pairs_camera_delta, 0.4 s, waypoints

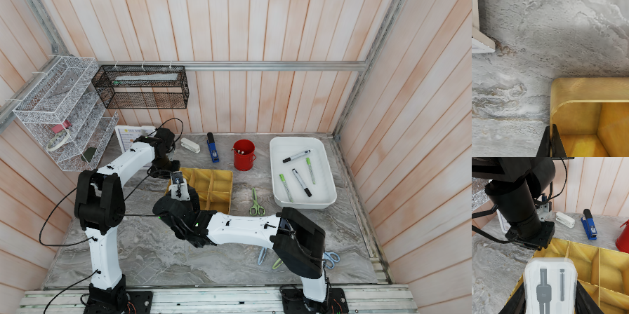R -183 106 788, -27 -48 84, 96 -16 22, 46. L -265 81 976, 3 48 88, 100 5 -6, 3. Camera 878, 0 -64 -77

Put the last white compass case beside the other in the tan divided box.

R: position x=-15 y=-28 z=-6 rotation rx=+7.9 ry=-2.9 rz=+12.8 grip=-14 | L: position x=+2 y=+7 z=-1 rotation rx=-1.0 ry=-0.5 rz=+0.9 grip=-3
